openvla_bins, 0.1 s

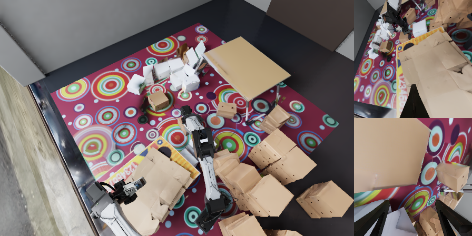R 141 51 1294, 43 15 89, 64 -75 -18, 91. L -190 300 858, 43 -21 88, 54 84 -6, 0. Camera 1260, 0 -51 -86

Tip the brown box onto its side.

121 123 129 129 124 122 249 128 128 128 128 128 128 0
